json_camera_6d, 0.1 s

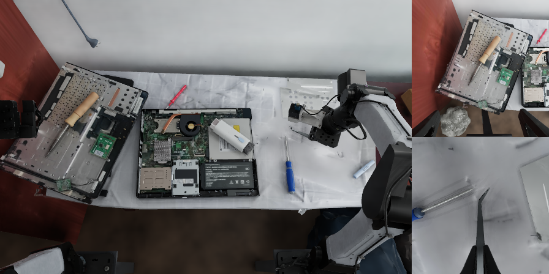R 310 -2 880, -19 32 93, 40 -84 37, 10. L -376 -36 597, -4 -9 100, 100 -1 4, 95. Camera 852, 4 -39 -92
{"right": {"position": [0.310, -0.002, 0.880], "rotation": [-0.896, -0.442, -0.033, 0.399, -0.837, 0.375], "gripper": 0.010}, "left": {"position": [-0.376, -0.036, 0.597], "rotation": [-0.010, -0.996, -0.088, 0.999, -0.014, 0.044], "gripper": 0.095}}

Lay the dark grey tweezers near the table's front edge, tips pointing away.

{"right": {"position": [0.321, 0.012, 0.841], "rotation": [-0.771, -0.632, 0.071, 0.615, -0.712, 0.340], "gripper": 0.005}, "left": {"position": [-0.376, -0.037, 0.597], "rotation": [-0.010, -0.996, -0.089, 0.999, -0.014, 0.044], "gripper": 0.095}}
